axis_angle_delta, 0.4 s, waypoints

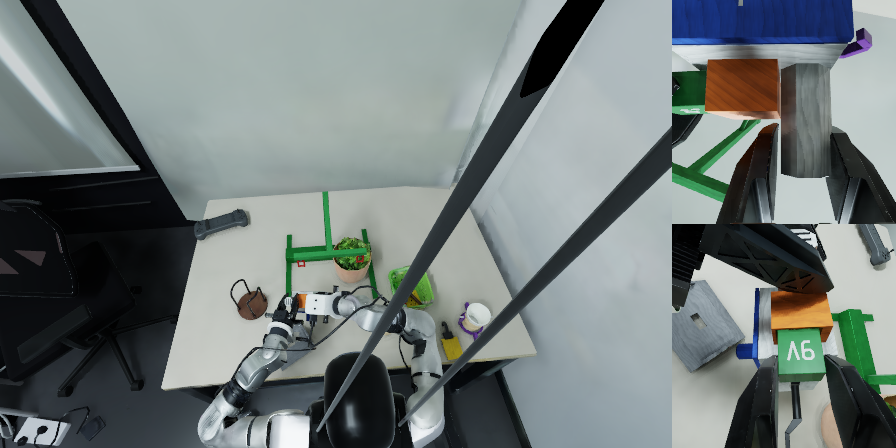R 307 84 213, 43 63 -65, 88 -12 46, 26. L 325 154 219, 96 -23 -15, 19 95 -24, 24. Camera -59 41 1023, 62 -3 -78, -6 -100 -1

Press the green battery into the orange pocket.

right position: -0.1 -0.2 0.1; rotation: -0.68 -0.15 -0.72 0.4; gripper: 3.9
left position: -0.1 -0.2 0.1; rotation: -0.40 -0.34 -0.85 0.4; gripper: 0.0
